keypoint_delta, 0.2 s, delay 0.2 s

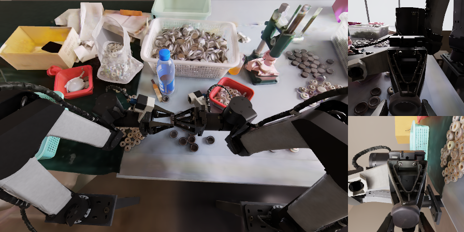R -3 416 206, -100 1 4, 0 100 -2, 29. L -20 419 210, 100 0 -5, -5 -2 -100, 39. Camera 550, -2 88 47, 100 2 0

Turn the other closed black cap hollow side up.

R500500500500505501500496501 L499498499501501517500500484
